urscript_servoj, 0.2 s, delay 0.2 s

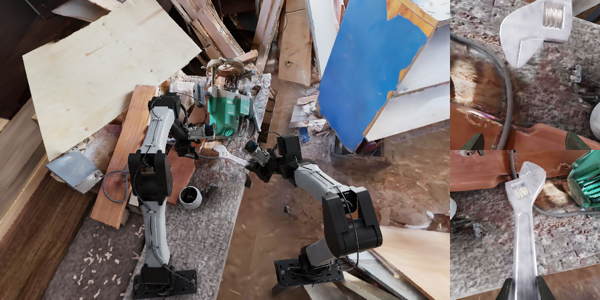R joints 8 87 46 -9 -36 -36, 348 -79 115, 43 66 -62, 84 -54 2, 21. L joints -6 134 125 -85 27 89, 430 105 117, -11 -45 -89, -99 10 7, 69. Camera -123 37 973, 53 -3 -85, -9 -100 -2
servoj([0.1428, 1.5220, 0.7989, -0.1490, -0.6280, -0.6295]) # right
rq_move(196) # right
servoj([-0.1089, 2.3428, 2.1895, -1.4812, 0.4737, 1.5582]) # left
rq_move(64) # left

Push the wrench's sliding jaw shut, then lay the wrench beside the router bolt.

servoj([0.3421, 1.3485, 0.6038, -0.0054, -0.1633, -0.1343]) # right
rq_move(255) # right
servoj([0.0237, 2.0661, 1.9622, -1.4775, 0.4970, 1.5534]) # left
rq_move(61) # left
